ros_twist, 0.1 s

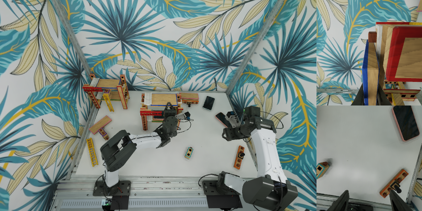R 232 -351 197, 31 5 -95, 17 -98 0, 64. L 393 -13 265, 100 2 3, 3 -1 -100, 16. Camera -114 65 896, 62 -2 -78, -1 -100 2

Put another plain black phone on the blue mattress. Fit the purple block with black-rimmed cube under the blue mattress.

right_twist: {linear: {x: 0.000, y: 0.000, z: 0.000}, angular: {x: 0.00, y: 0.00, z: 0.00}}
right_gripper: {position: 0.065}
left_twist: {linear: {x: 0.001, y: -0.002, z: -0.023}, angular: {x: 0.02, y: 0.03, z: 0.00}}
left_gripper: {position: 0.000}
